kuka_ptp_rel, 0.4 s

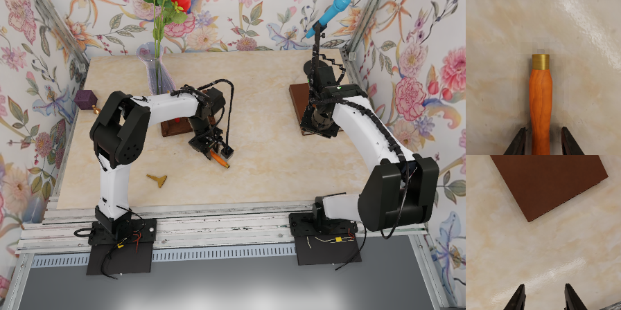R joints 6 72 57 -59 10 30, 257 -298 142, 30 -14 -95, -41 -91 1, 35. L joints -40 120 84 -57 16 94, 254 31 21, -20 -17 -96, -72 70 3, 35. Camera -191 -34 829, 47 -1 -88, -4 -100 -1

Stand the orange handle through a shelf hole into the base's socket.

R: GRIP(36.1)
L: PTP_REL {A1 -11.26, A2 -1.13, A3 4.49, A4 -4.38, A5 -14.09, A6 -11.62}
